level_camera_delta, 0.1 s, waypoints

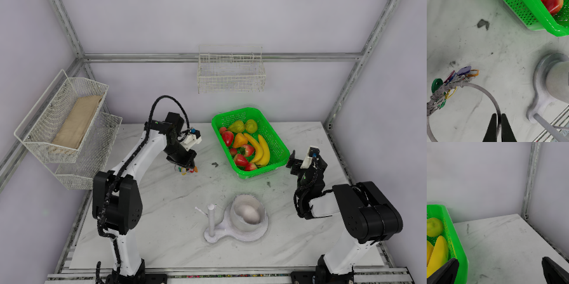R 376 735 556, 28 6 96, 96 -3 -28, 92. L -81 729 499, 40 91 8, 79 -30 -53, 4. Camera 889, 0 76 65, 100 0 0

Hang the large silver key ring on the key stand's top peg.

R500500500 L490460440471468480496
